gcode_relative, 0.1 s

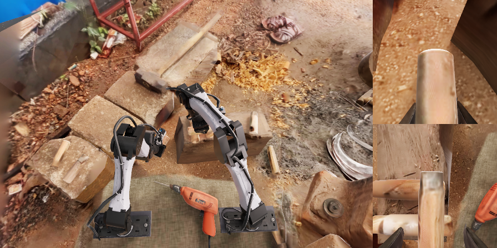R 407 -92 389, -1 -30 -96, -99 -10 4, 66. L 425 131 128, 49 -32 -81, -50 -87 4, 40. Camera -87 -8 1310, 48 -1 -88, -4 -100 -1

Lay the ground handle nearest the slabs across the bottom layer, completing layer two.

T1 G91 G1 X-6.9 Y-21.3 Z2.6 A-0.4 B0.0 C4.6 S66.1
T2 G91 G1 X-4.2 Y-0.6 Z26.2 A0.0 B0.0 C-1.2 S0.0
